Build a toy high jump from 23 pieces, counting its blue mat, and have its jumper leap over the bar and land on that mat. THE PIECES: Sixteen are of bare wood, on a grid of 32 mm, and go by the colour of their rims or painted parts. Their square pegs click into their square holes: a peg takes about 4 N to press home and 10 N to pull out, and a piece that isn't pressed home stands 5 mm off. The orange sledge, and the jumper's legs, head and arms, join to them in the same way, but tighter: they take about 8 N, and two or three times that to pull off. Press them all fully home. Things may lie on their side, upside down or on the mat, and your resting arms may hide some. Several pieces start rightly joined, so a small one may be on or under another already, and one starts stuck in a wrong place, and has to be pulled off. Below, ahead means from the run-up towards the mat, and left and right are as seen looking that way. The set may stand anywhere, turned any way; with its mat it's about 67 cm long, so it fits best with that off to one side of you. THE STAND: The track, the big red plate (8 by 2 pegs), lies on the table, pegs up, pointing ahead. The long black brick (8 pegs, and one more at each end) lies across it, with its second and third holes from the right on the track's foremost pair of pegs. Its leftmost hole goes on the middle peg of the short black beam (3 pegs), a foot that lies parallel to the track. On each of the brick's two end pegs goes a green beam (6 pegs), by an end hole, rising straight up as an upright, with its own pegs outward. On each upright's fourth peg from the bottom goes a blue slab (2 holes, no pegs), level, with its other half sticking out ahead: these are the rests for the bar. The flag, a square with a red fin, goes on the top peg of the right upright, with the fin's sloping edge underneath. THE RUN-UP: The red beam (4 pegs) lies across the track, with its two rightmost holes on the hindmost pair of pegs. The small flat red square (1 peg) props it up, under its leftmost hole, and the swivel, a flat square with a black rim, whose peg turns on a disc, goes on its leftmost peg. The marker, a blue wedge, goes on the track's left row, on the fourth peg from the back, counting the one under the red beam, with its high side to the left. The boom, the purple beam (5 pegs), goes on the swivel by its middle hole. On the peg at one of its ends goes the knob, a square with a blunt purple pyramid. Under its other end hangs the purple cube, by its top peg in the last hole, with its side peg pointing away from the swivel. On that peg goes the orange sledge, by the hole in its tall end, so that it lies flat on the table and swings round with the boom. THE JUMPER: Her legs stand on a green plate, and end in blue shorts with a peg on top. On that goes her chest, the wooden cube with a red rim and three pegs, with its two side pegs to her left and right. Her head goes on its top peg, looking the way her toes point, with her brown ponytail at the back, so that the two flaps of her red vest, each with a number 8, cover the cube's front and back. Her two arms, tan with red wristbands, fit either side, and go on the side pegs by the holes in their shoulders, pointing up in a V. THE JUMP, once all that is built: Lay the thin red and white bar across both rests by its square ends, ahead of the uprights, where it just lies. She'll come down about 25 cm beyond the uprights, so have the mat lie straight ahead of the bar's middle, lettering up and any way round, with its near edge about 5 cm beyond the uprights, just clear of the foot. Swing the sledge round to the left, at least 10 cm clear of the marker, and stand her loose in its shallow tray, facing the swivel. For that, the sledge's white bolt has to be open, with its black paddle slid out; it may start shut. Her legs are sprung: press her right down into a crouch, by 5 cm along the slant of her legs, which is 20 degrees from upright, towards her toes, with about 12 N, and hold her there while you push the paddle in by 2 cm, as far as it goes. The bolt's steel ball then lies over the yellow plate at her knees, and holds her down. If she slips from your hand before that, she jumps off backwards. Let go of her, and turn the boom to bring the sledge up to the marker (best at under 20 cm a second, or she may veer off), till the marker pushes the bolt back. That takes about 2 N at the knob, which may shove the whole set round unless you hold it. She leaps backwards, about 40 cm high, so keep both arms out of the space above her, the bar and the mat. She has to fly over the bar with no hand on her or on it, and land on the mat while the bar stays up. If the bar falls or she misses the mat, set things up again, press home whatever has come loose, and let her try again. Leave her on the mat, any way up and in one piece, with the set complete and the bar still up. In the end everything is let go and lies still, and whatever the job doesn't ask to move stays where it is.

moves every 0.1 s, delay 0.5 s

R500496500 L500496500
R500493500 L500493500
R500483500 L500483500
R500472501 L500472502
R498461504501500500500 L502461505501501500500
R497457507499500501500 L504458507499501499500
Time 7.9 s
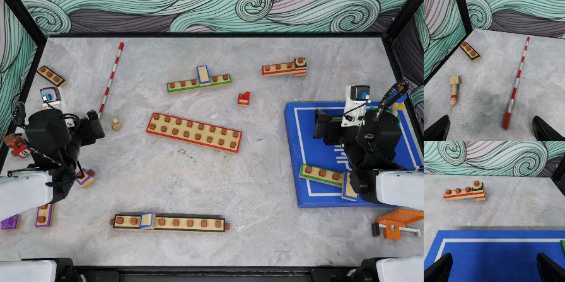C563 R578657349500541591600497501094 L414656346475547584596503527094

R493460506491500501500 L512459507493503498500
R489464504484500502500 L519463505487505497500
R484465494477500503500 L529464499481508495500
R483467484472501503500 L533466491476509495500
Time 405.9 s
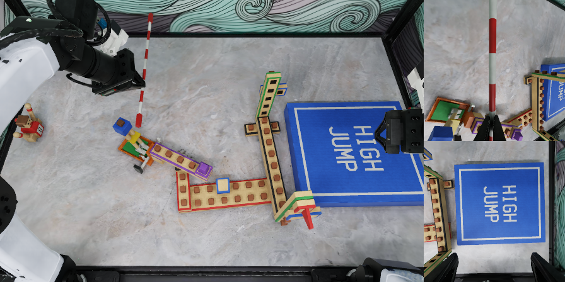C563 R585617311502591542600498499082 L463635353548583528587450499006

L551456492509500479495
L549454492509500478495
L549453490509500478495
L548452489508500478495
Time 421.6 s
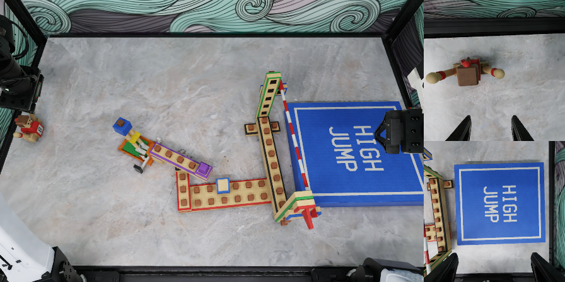C563 R585617311502591542600498499082 L388654352481597515506487599046

L489501485490499503500
L489501484490499503500
L492500486491500502500
L495499487492500502500
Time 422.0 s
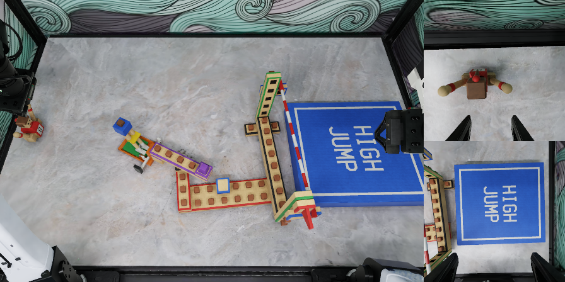C563 R585617311502591542600498499082 L384654350478597510504491599046

L497499488493501502500
L498499488493501502500
L498499488493501501500
L498499489493501501500
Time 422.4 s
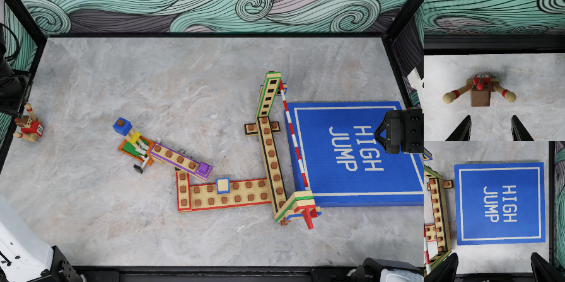C563 R585617311502591542600498499082 L381655349476597507503494600046

L499499490494500501500
L499500492496500501500
L500501494
L500501497
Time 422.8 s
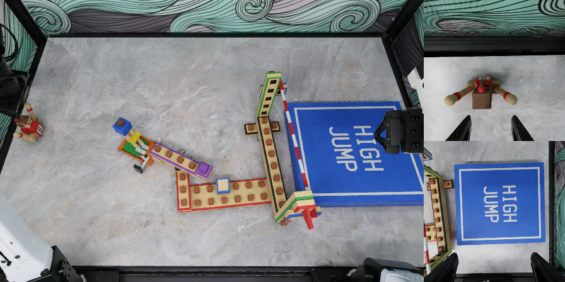C563 R585617311502591542600498499082 L380655349476597506503495600046

hold
hold
hold
hold
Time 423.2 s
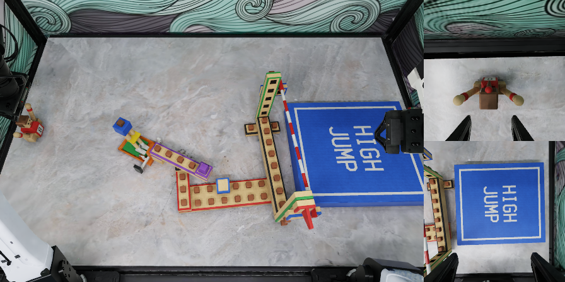C563 R585617311502591542600498499082 L380655347475597501503499600046

L499507499
L498514498
L497519499
L496519501
L496514505
L496513505
L497513504
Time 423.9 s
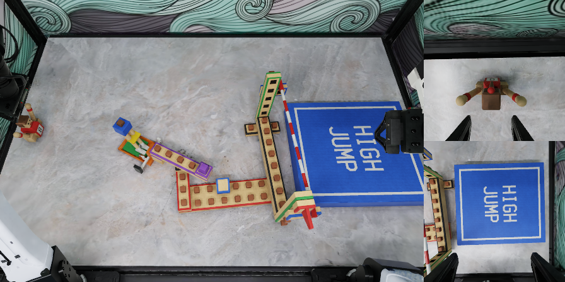C563 R585617311502591542600498499082 L380655346475597500503501600046

L497513503
L498511503
L497511503
L497511503
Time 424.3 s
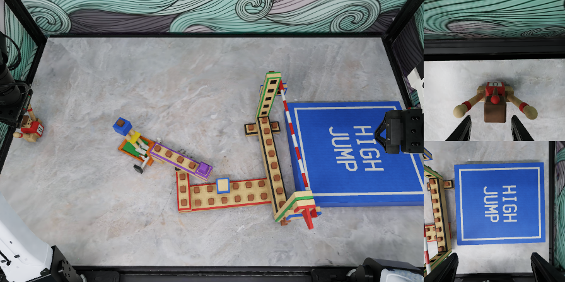C563 R585617311502591542600498499082 L379660345475597500503501600046

L498510502
L499508501
L501506501
L501505501
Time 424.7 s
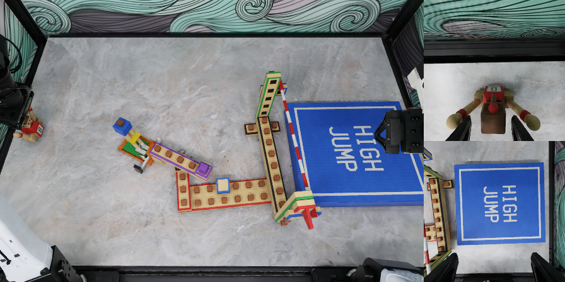C563 R585617311502591542600498499082 L378663345474597500503501600046

L501504501
L501503501
L501503501
L501502501
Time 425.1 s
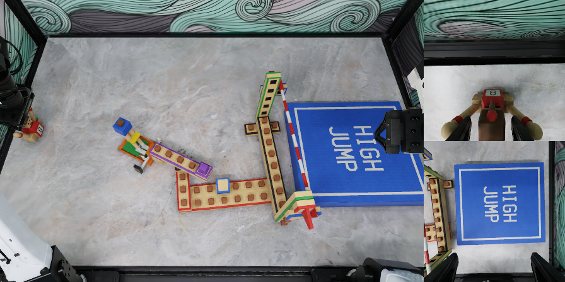C563 R585617311502591542600498499082 L377665345474597500503501600046

L501502501
hold
hold
hold
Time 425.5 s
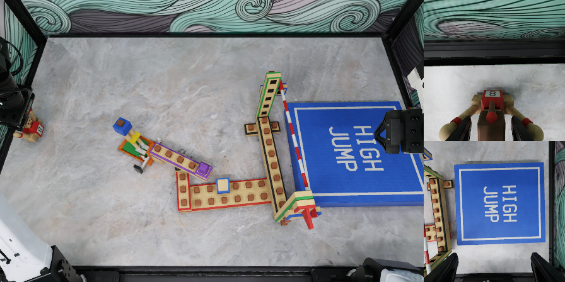C563 R585617311502591542600498499082 L377665346474597501503500600046

hold
L501500500500500499466
L501500500500500499466
L501500500500500500482
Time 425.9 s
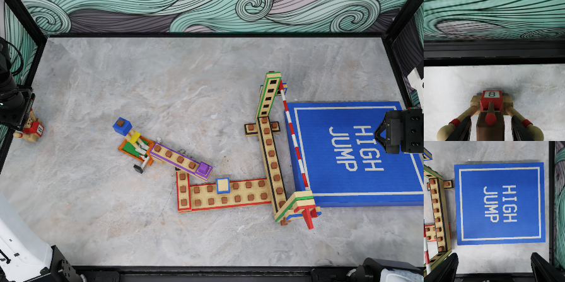C563 R585617311502591542600498499082 L377665346474597501503500600046

L501500500500500500487
L501500500500500500487
L501500500500500500487
hold
hold
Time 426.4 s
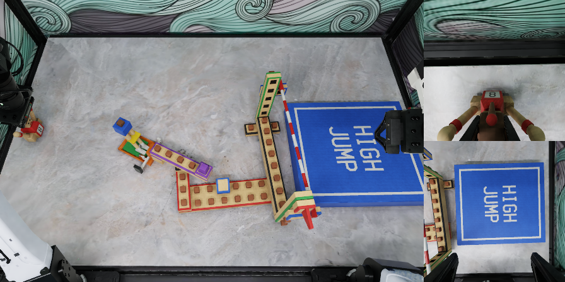C563 R585617311502591542600498499082 L377666346474597501503500600026

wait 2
R495501503501497500460 L501496500
R490503506501495499460 L501492500
R477507513503489498460 L501484500
R468511519504485497460 L501475500
R474511517503488498465 L500474501
R474510519504489497487 L506469502502501500490
R472510521505488496500 L513467501501502500490
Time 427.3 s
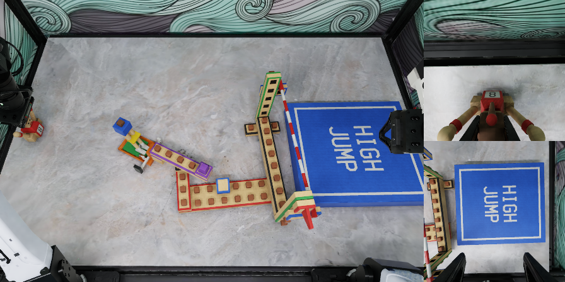C563 R584617311502591542600498500054 L377666346474597501503500600026

R468511521505486496500 L516464500502503501490
R466512521506486496500 L526458503503504501490
R465511521507486496500 L533455501504505502490
R464511521507486495500 L535453501504505502490
